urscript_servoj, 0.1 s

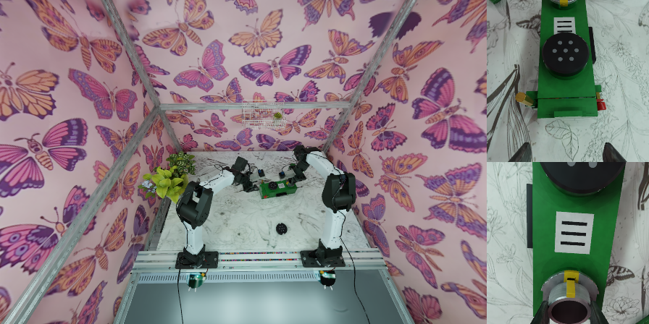R joints 7 120 103 -73 -11 -97, 394 -217 104, -4 19 -98, 97 25 1, 33. L joints -29 109 78 -28 34 44, 356 -1 120, 10 -69 -71, -99 -14 -1, 56. Camera -114 77 889, 65 0 -76, -1 -100 0
servoj([0.1285, 2.0919, 1.7976, -1.2815, -0.1967, -1.6943]) # right
rq_move(163) # right
servoj([-0.5096, 1.9076, 1.3670, -0.4903, 0.5915, 0.7628]) # left
rq_move(101) # left

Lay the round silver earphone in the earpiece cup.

servoj([0.1169, 2.0937, 1.7828, -1.2691, -0.2041, -1.7046]) # right
rq_move(255) # right
rq_move(100) # left
